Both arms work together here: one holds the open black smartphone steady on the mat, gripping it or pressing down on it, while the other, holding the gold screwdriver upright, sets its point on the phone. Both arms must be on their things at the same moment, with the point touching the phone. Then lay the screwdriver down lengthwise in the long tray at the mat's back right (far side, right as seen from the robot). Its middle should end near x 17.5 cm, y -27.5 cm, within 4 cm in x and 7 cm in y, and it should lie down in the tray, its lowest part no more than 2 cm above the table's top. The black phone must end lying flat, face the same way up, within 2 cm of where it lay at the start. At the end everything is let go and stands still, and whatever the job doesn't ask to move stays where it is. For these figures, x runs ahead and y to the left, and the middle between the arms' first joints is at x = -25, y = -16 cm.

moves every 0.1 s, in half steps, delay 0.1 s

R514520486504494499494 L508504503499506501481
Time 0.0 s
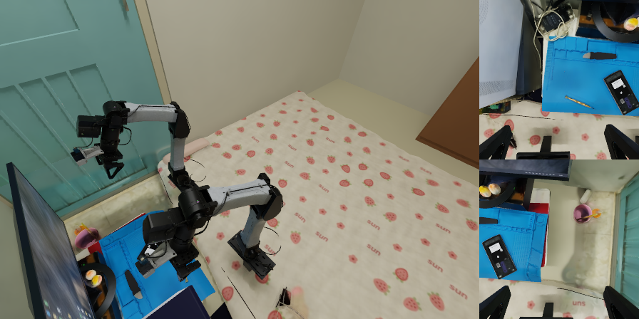C548 R369677396464588470433498574095 L450677309465589469435501576095

R529538472507490499494 L518508504499514504481
R543554461509486497490 L525510506497520506469
R546550458507486501493 L528506506496522510479
R541542459507488504500 L524502507494526511489
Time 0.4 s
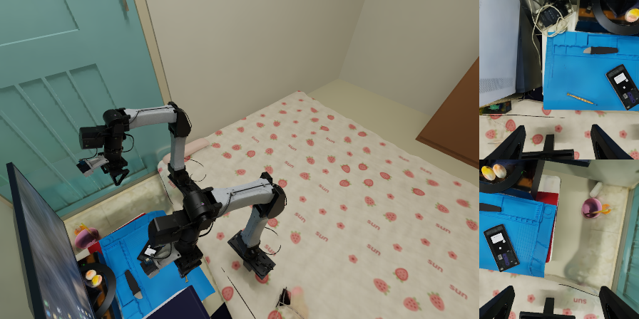C548 R375686391470591472426497568085 L453679309464589471439501579062

R524522470503494506500 L511502506496520510500
R524524470503496506494 L508502506496522510480
R529530466504494504494 L510506507496524510480
R543542458507490501500 L518510507496526510489
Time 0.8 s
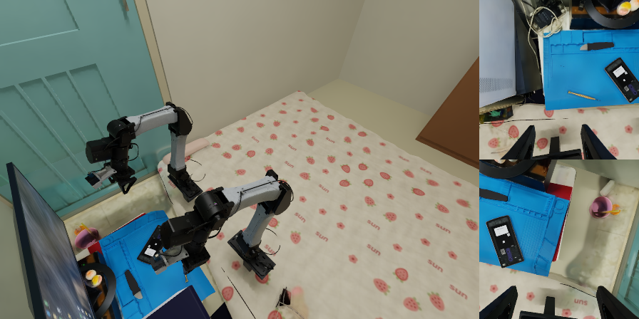C548 R381692385473593474421494561079 L457680310458587474446500584043

R529526469503494503500 L513502507494522508500
R527526468503496503493 L510502507496524510480
R530532462506494503493 L508506509496526510480
R543544452510490501500 L516512507496526510489
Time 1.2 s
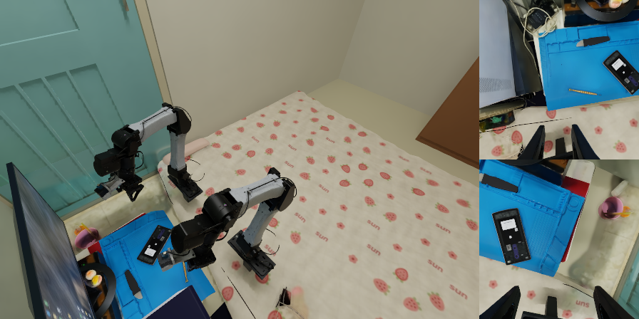C548 R388698379475593475417492555073 L461682311454585476454500589023

R529534463508494500500 L508504511496522510500
R527534465508496500493 L506502511494524511482
R530534462508494500493 L508504511494526511482
R543544452511488500500 L513512510496528510495
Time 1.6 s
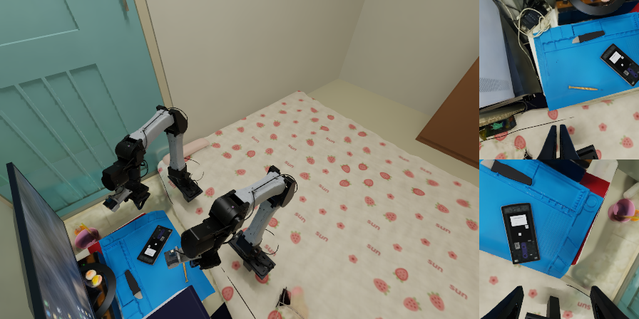C548 R395704373477595478413490547067 L464684312449584480463500593003

R533536465510492499500 L507506510496524510500
R531534463510494499493 L506506514496526510500
R537534461508492500493 L507508516497528511500
R547540451511488500500 L511510514497530511500
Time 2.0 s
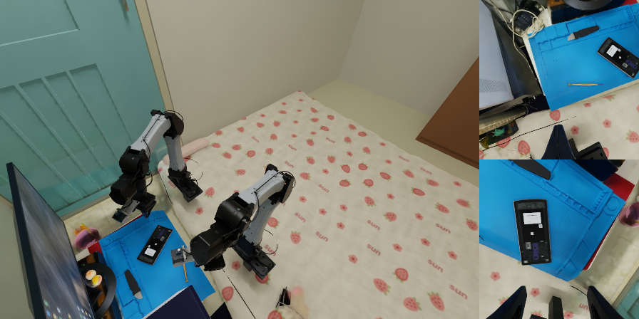C548 R402710366481596482409489540060 L467687312445582483471500596000

R534528461508490500500 L506506514497524511500
R531524461508490500494 L504506518499524510500
R534518452506488500494 L504506521500524508500
R546522441507486499500 L507506518500522508500
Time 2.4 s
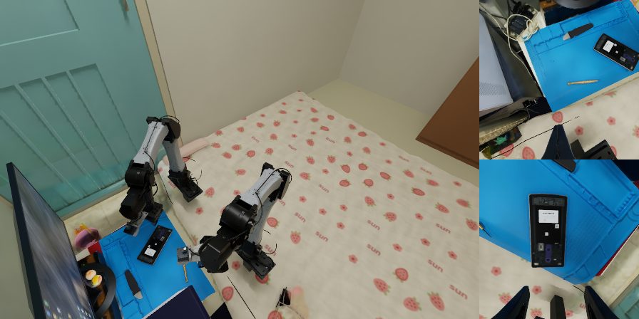C548 R409717360483598487406488531055 L469688312441580487480502598000

R537518455507488499500 L504506518501518507500
R537520458507488499493 L500502517503514506500
R541520454509486497493 L497498517503510506500
R553524442511482497500 L497498514503506506500
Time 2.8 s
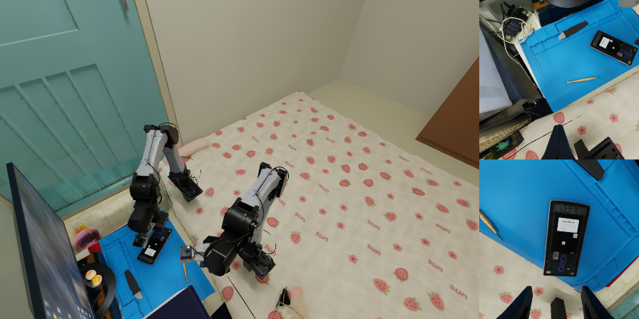C548 R416722353485598490403487522049 L470689313439579490486502599000

R543520458511486497500 L498498513504504504500
R544524465514484494500 L500498511504502504500
R547524465516480493500 L499498510
R557530452518476493500 L499498510
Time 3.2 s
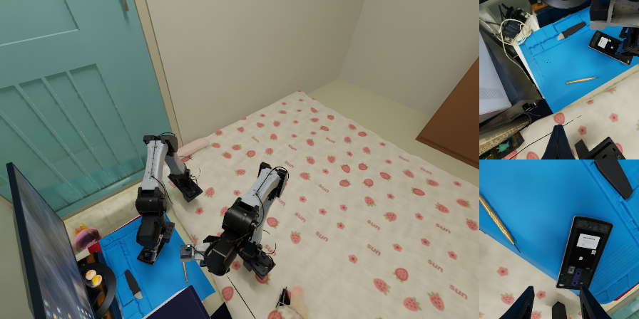C548 R423726344486599493402487513047 L470689313439579490487503599000

R565538452524470493500 L499498510
R565542458527466493500 L499498510
R553534471524470493500 L499498510
R545532481526470492500 L499498510
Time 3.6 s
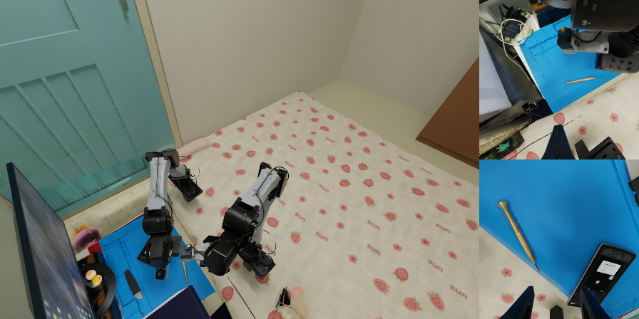C548 R432733334489599499401489498047 L470689313439579490487503599000

R540530489527472493500 L499498510
R537528492525472495500 L499500510
R530524504523476495500 L500500508
R521522513523480495500 L500500506
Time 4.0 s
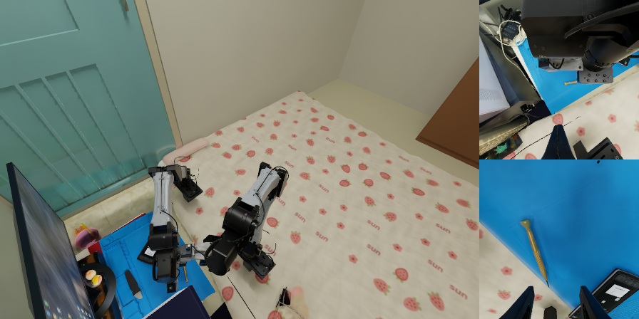C548 R438738328491599505402491484047 L470689314438578491488501599000

R515518513521482496500
R513518510518484496500
R513522513518486496500
R515520516518486496500
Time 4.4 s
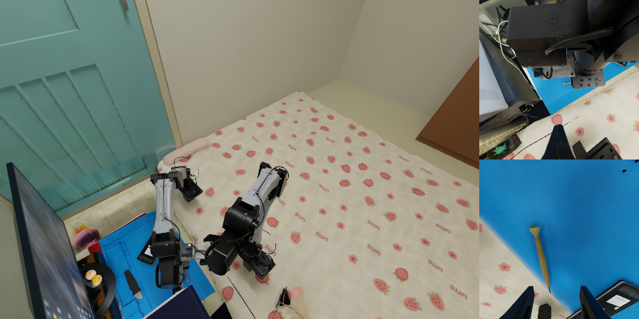C548 R440741327491599509403493476047 L470689314438578492488501599000

R515518513518488496500
R515518513517488494500
R513516516516490496500
R510510518514492497500
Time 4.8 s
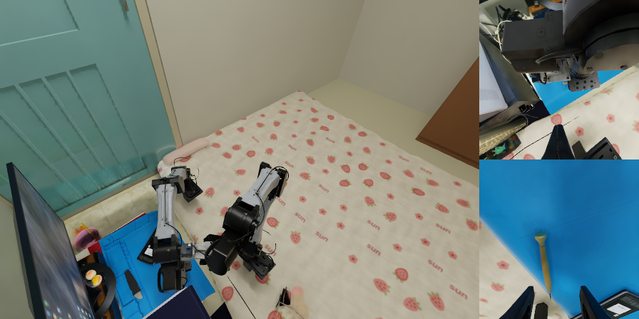C548 R441743326491599512404495471047 L470689314438578492488501599000

R507506518514494497500
R508504517511496497500
R507504518511498497500
R506506520511498497500
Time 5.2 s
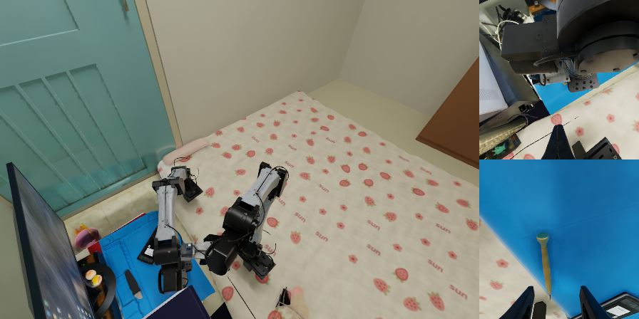C548 R442744326491599513405496470047 L470689314438578492488501599000

R507506518511498497500
R507506518511498497500
R506506520511498497500
R506506520511498497500
R506506520511498497500
R506506520511498497500
R506506520511498497500
R506506517510498499500
R504504513507498499500
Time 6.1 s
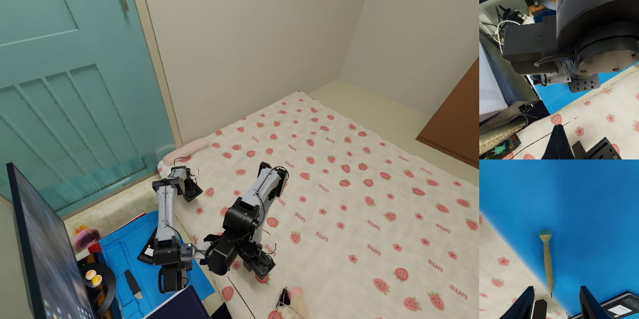C548 R442744327492598516405497469047 L470689314438578492488501599000

R503502506
hold
hold
hold
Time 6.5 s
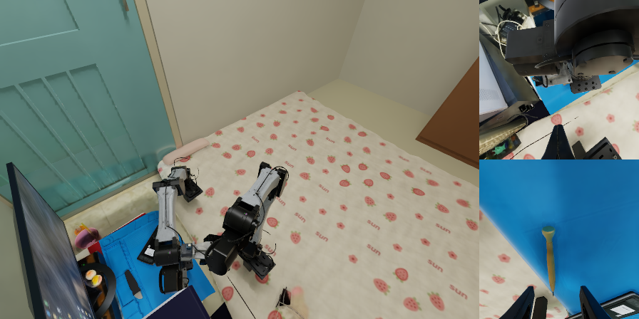C548 R442744328492598518405498468047 L470689314438578492488501599000

R506504500
R507510499
R509510497
R509514497
R509518497
R507516496
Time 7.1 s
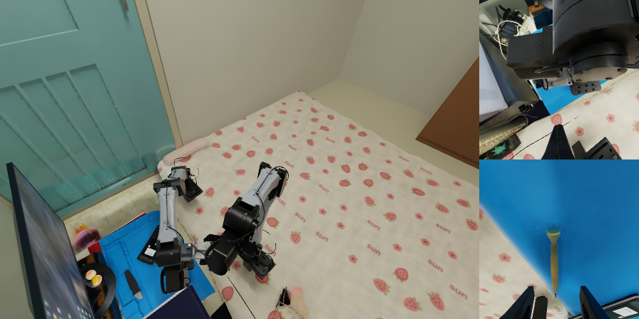C548 R443745328492598518405499468047 L470689314438578492488501599000

R506520497
R504524499
R503524500
R503526500
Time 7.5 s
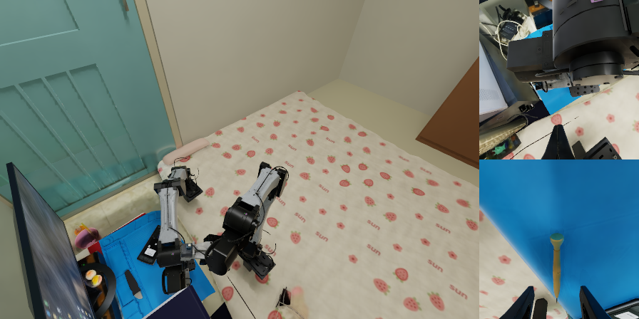C548 R444746328492598518406499467047 L470689314438578492488501599000

R503526500
R501526499
R500528500
R501528499
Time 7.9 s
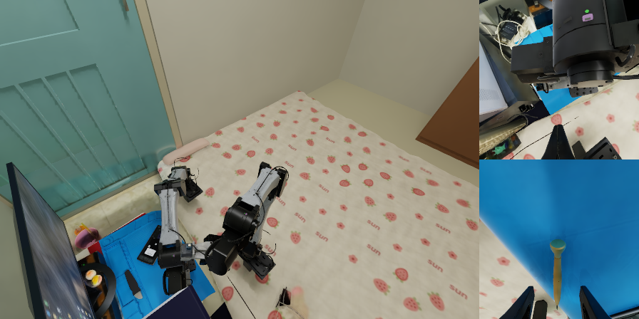C548 R444749328492598518406499467047 L470689314438578492488501599000

R500528500
R501526499
R501528499
R500500500500500500500
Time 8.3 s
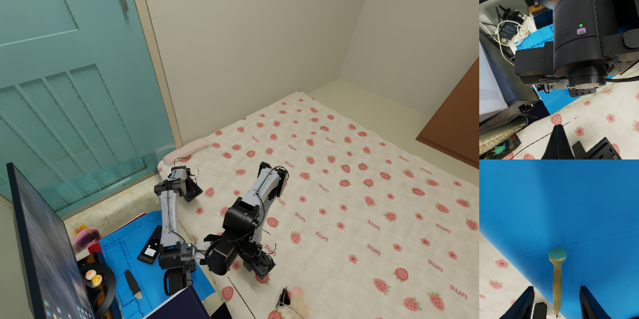C548 R444751328492598518406499467047 L470689314438578492488501599000

hold
R500498500
hold
R500502500500500500460
R500506500500500500460
R500506500500500500473
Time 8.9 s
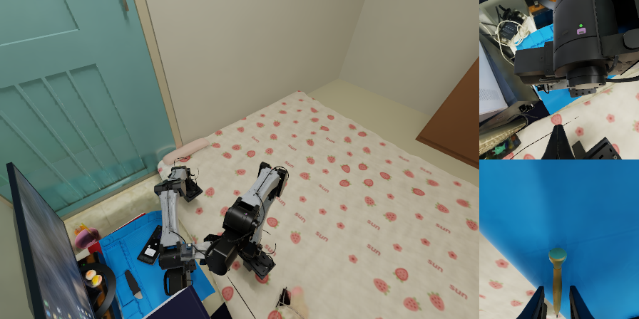C548 R444751328492598518406499467018 L470689314438578492488501599000

R500506500500500500491
R500506500500500500491
R500506500500500500491
R499488501493500496491
R497472503486498494491
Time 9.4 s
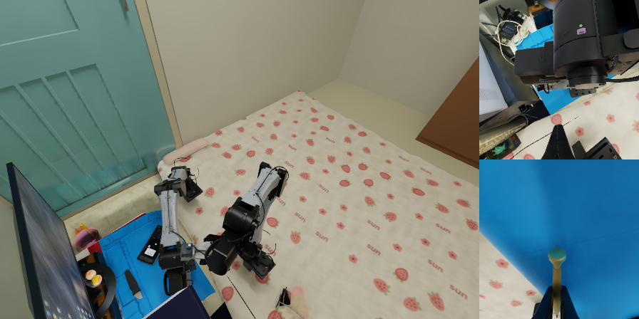C548 R444751328492598518406499467009 L470689314438578492488501599000

R493448507473498487491
R489424506461496483491
R482402504449496477491
R475386491438496474491
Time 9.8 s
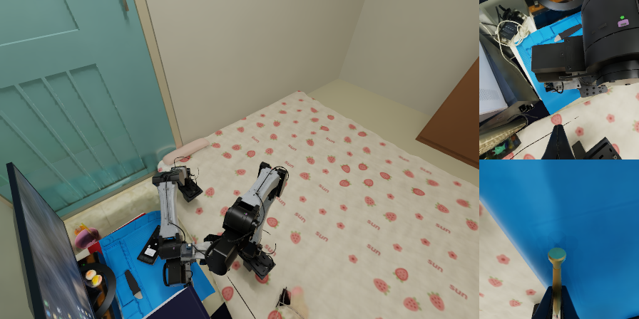C548 R444749334497599513406502465009 L470689314438578492488501599000

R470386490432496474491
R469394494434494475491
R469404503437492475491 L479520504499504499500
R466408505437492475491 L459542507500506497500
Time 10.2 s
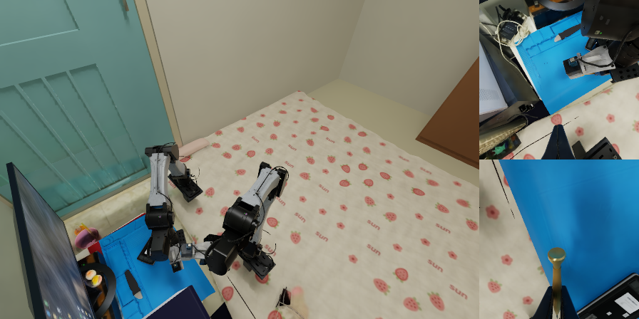C548 R438736339508599489407504464005 L470689314437578492488501599000

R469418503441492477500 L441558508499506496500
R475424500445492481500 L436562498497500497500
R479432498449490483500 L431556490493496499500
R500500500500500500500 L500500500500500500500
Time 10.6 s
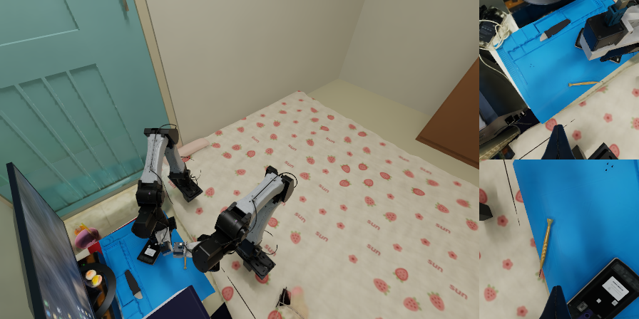C548 R432728344519593469408506462000 L462698319439579500498498600000

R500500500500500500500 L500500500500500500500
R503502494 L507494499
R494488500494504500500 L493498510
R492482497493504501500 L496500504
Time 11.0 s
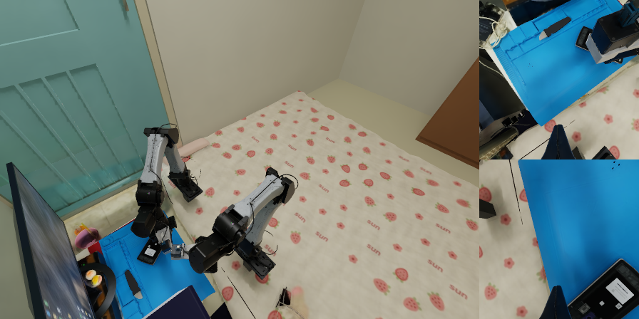C548 R433729345521593471409508460000 L461700319440580500497497600000

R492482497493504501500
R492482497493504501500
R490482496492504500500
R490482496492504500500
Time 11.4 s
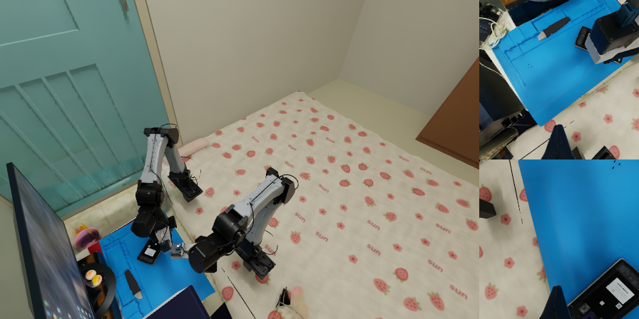C548 R433729345521593471409508460000 L461700319440580501497497600000

R493482496492504500500
R496482496492502500500
R496482496492502500500
R496480496492502500500
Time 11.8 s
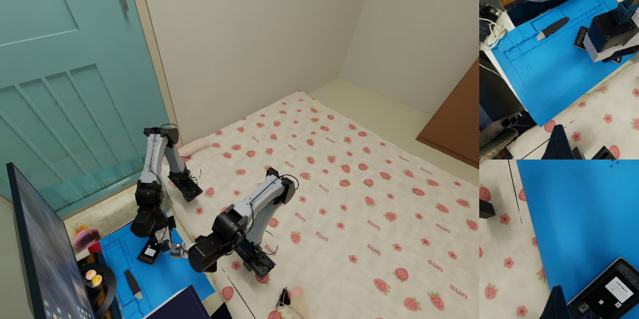C548 R433729345521593471409508460000 L461700320440580501498497600000

R496480496492502500500
R496480496492502500500
R496480496492502500500
R497480494492502500500
R497484494493502501500
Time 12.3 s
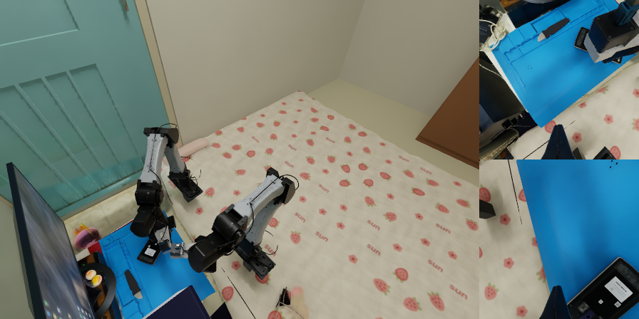C548 R432729345521593470409508460000 L461700320439580501498498600000

R499490496494502500500
R499494496
R499496496
R497494494
R499494496
R517496506500502508514
R535498516503502514507
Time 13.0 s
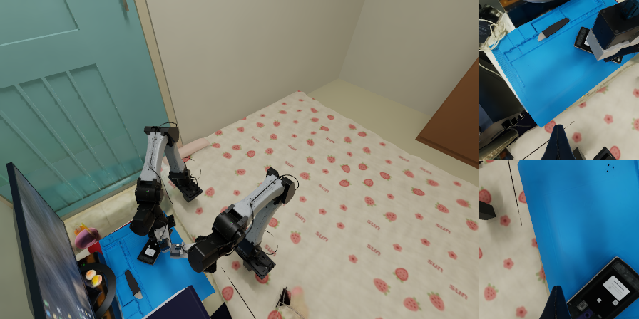C548 R432728345520593469408507461001 L461700320439580501498498600000

R556506529510504524507
R568512537512504530500
R551516534512508530500
R538530533515512533506
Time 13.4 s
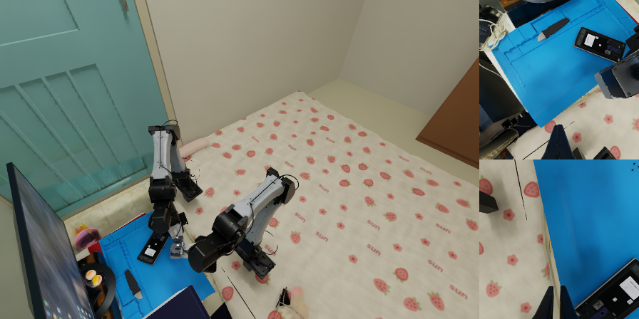C548 R443729349513595473410500457009 L461700320439580501498498600000

R535542530518514538506
R527544524515514535500
R527562519518514538505
R521564507515514538505
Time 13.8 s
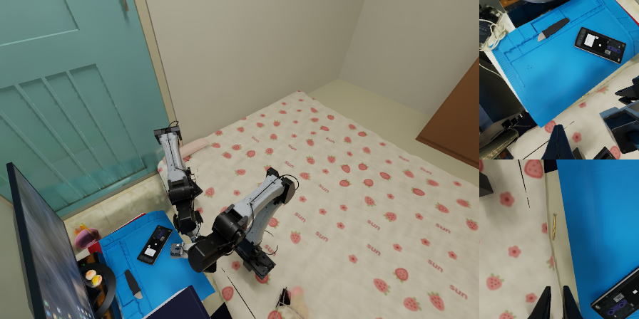C548 R452735355499598482411491456015 L461700320439580501498498600000

R514558500511514534500
R513564496505510528506
R510568493501508521505
R507564487498508516500
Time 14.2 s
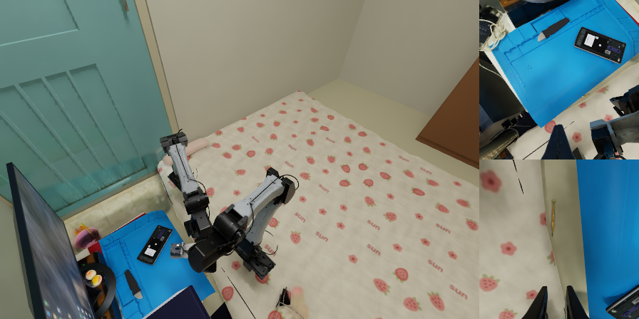C548 R456745357484598490411482458022 L461700320439580501498498600000

R506570489497506511500
R501570490496504510500
R501566493497504508500
R501560490497502508500
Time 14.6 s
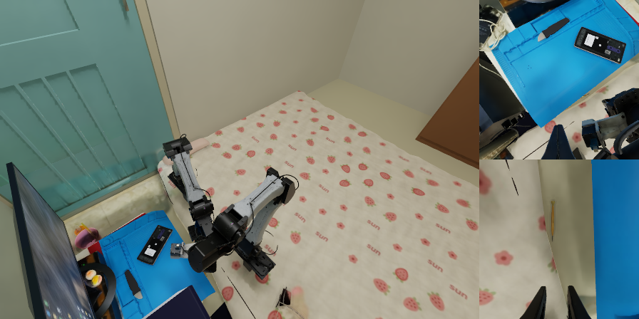C548 R457754356481598490411479459023 L461700320439580501498498600000

R500544492496502507500
R499538493497502506500
R496534496499502507500
R497536497499502507500
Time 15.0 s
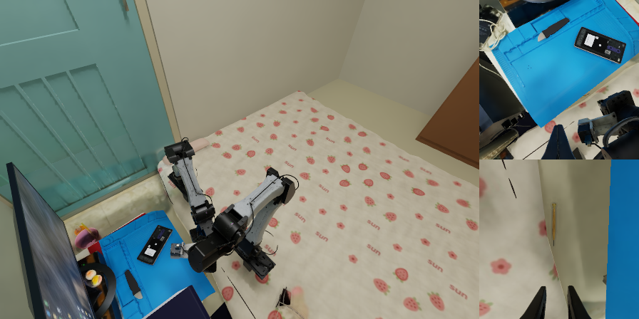C548 R458760355481598489411479460023 L461700320439580501498498600000

R494536500500502508500
R493536501500502508500
R493534501500500508500
R494534503501500507500
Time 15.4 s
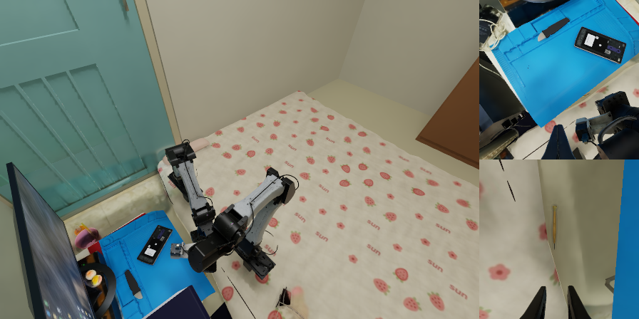C548 R458763354481598489411478460023 L461700320440580501498498600000

R493526504501500507500
R493522504501500507500
R493518504501500507500
R493516504503500509500
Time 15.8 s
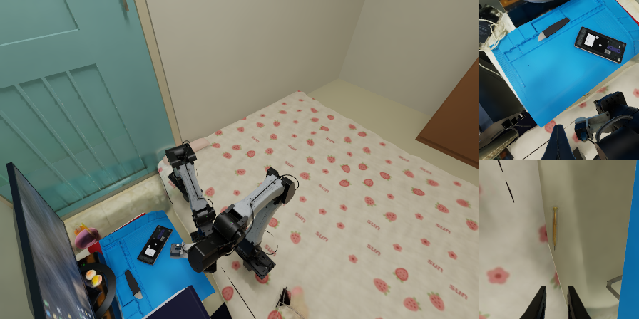C548 R458764354482598488411478461023 L461700320440580501498498600000

R491516506503500509500
R491516506503500509500
R491516506503500509500
R491516506503500509500
R491516506503500509500
R494514506501500507500
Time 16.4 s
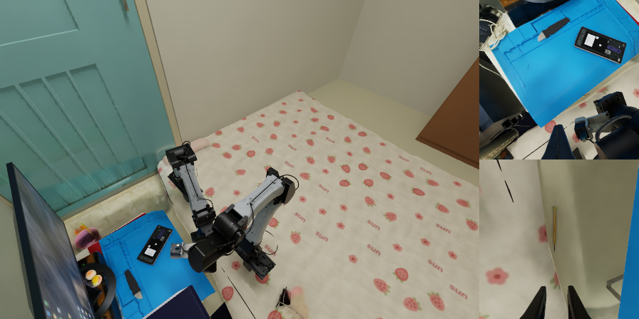C548 R458765354481597489411478460023 L461700320440580501498498600000

R497506503
hold
hold
hold
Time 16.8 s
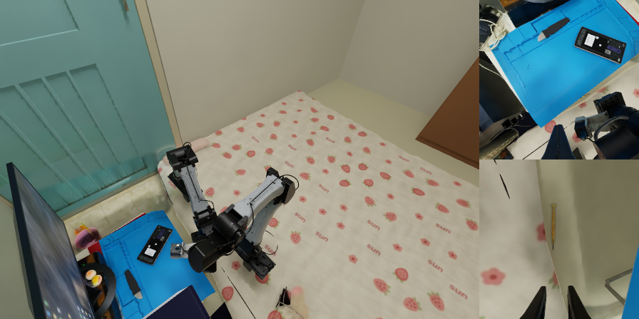C548 R457766355479597489412476460023 L461700320440580501498498600000

R499506499
R499512499
R499518499
R499522499
R499522499
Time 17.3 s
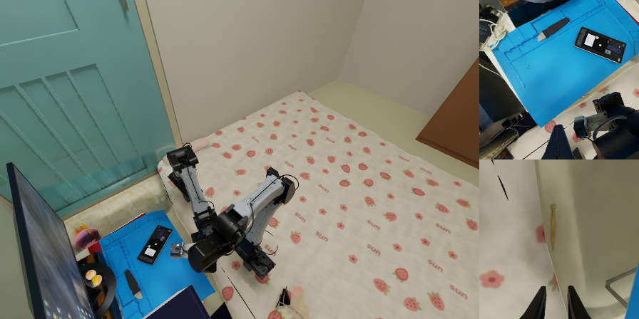C548 R457768354478597489412476460023 L461700320440580501498498600000

R499520496
R499520496
R497520494
R497520494
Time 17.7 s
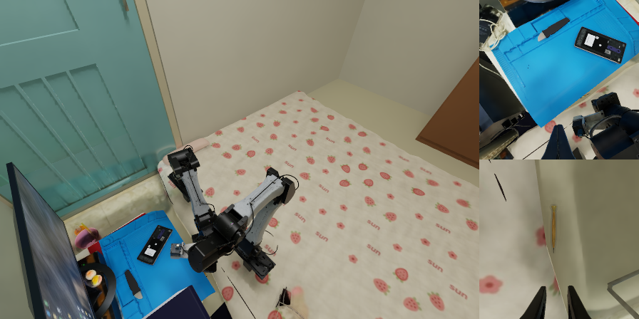C548 R457771354478597489412476460023 L461700320440580501498498600000

R497518494497500500500
R497518494
R497518494
R499520493
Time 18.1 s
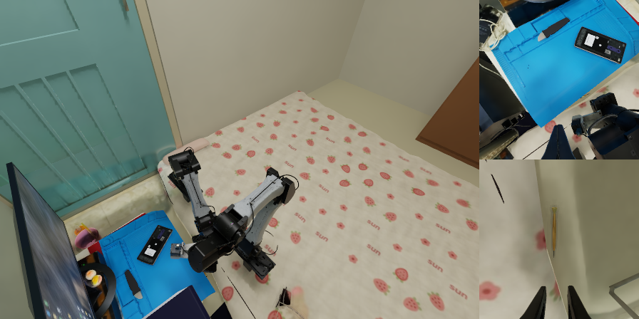C548 R458773354478597488412475460023 L461700320440580501498498600000

R499522493
R499520493
R497518491
R497516489
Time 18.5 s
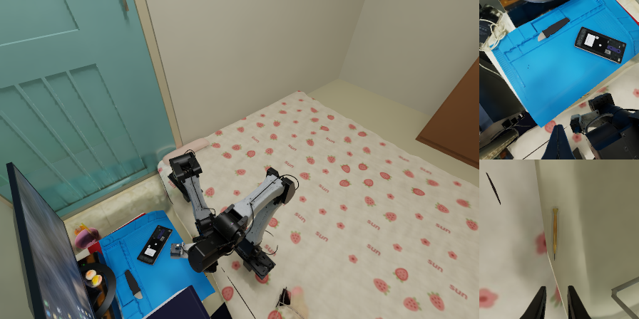C548 R458777353478597488412475460023 L461700320440580501498498600000

R497516486497498500500
R497516486
R497514486
R496514484497500500495
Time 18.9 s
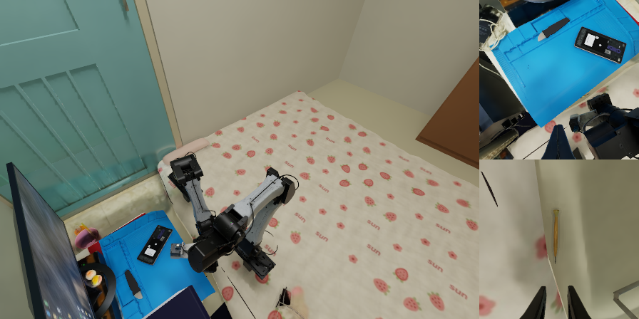C548 R458779353478597488412475460023 L461700320440580501498498600000

R496516482496500499495
R496516482
R496516479
R496514482
